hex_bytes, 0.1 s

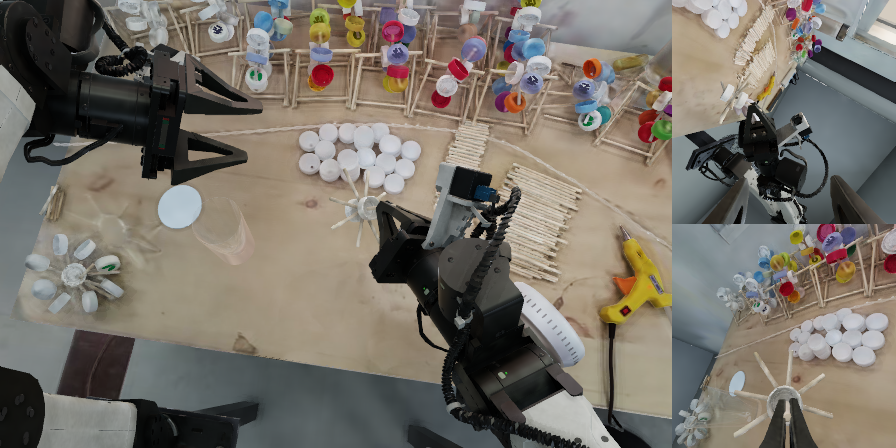R 60 543 194, -40 40 82, 80 59 11, 3. L -93 428 236, 91 42 5, 35 -82 46, 57. Camera 700, 0 95 31, 100 0 0

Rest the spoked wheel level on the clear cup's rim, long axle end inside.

86773E8048F888A99CFFF8008008008057F97F9683
